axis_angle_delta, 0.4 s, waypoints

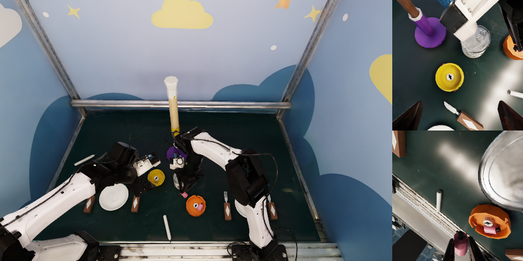R 216 -24 104, -47 26 -84, 46 -74 -49, 16. L 251 119 149, 37 -43 -82, -85 -51 -11, 98. Camera -125 -53 885, 64 -2 -77, -1 -100 2

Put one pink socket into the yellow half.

right position: 1.1 0.8 2.6; rotation: -0.12 0.42 -0.90 23.7; gripper: 1.2
left position: -1.8 -2.0 1.7; rotation: -0.69 0.42 0.59 2.0; gripper: 9.9
